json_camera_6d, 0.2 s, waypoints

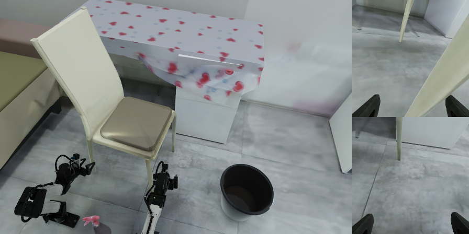R -44 338 1346, 22 -28 94, 98 7 -21, 93. L -559 289 1498, 48 -44 76, 88 22 -43, 79. Camera 1453, 5 -68 -73
{"right": {"position": [-0.044, 0.338, 1.346], "rotation": [0.011, -0.958, -0.286, 0.975, 0.073, -0.209], "gripper": 0.093}, "left": {"position": [-0.559, 0.289, 1.498], "rotation": [-0.024, -0.872, -0.489, 0.877, 0.216, -0.429], "gripper": 0.079}}

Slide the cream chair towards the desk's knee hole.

{"right": {"position": [-0.087, 0.400, 1.315], "rotation": [0.037, -0.963, -0.268, 0.938, 0.125, -0.322], "gripper": 0.094}, "left": {"position": [-0.540, 0.264, 1.468], "rotation": [-0.019, -0.845, -0.535, 0.749, 0.342, -0.567], "gripper": 0.080}}
